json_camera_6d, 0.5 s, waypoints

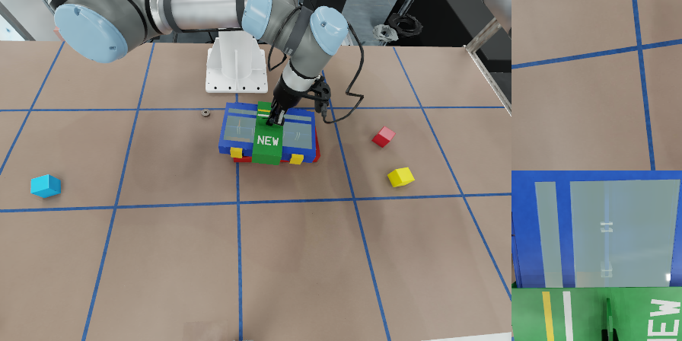R 46 -154 674, -30 37 88, -10 91 -41, 4. L 823 -130 634, 13 33 94, -99 -5 15, 88. Camera 704, 5 -42 -91
{"right": {"position": [0.046, -0.154, 0.674], "rotation": [0.950, 0.207, 0.235, -0.095, 0.906, -0.413], "gripper": 0.004}, "left": {"position": [0.823, -0.130, 0.634], "rotation": [-0.092, 0.944, -0.316, -0.987, -0.046, 0.151], "gripper": 0.088}}

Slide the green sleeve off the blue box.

{"right": {"position": [0.049, -0.159, 0.660], "rotation": [0.952, 0.205, 0.229, -0.095, 0.905, -0.415], "gripper": 0.000}, "left": {"position": [0.823, -0.130, 0.634], "rotation": [-0.093, 0.944, -0.316, -0.987, -0.046, 0.151], "gripper": 0.088}}
